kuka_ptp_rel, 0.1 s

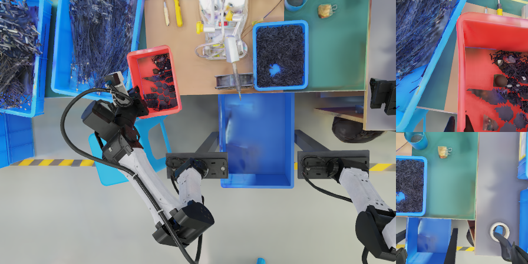R joints -12 76 98 -85 -5 -12, 270 -270 323, 47 0 -88, 2 -100 1, 92. L joints 41 73 56 -41 26 24, 282 385 181, 64 0 -77, 14 -98 12, 6. Camera 257 61 1032, -12 16 -98, -4 -99 -16

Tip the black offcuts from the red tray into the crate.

L: PTP_REL {A1 0.00, A2 0.09, A3 0.00, A4 -0.04, A5 0.06, A6 0.04}
L: GRIP(0.0)
